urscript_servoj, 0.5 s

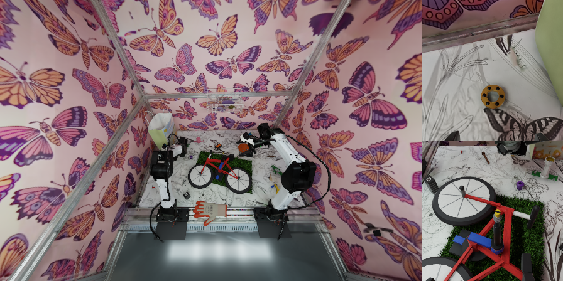R joints 7 102 94 -73 -60 -78, 331 -124 260, -1 88 -48, 100 1 1, 93. L joints -5 118 75 -33 -52 -71, 413 406 64, 20 77 -61, 96 -26 -1, 54. Camera -116 49 883, 64 1 -77, 0 -100 -2
servoj([0.1215, 1.7724, 1.6464, -1.2663, -1.0536, -1.3645]) # right
rq_move(0) # right
servoj([-0.0813, 2.0601, 1.3088, -0.5843, -0.9062, -1.2473]) # left
rq_move(108) # left

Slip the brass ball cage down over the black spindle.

servoj([-0.0713, 2.0616, 1.2902, -0.5416, -0.8986, -1.2342]) # left
rq_move(106) # left
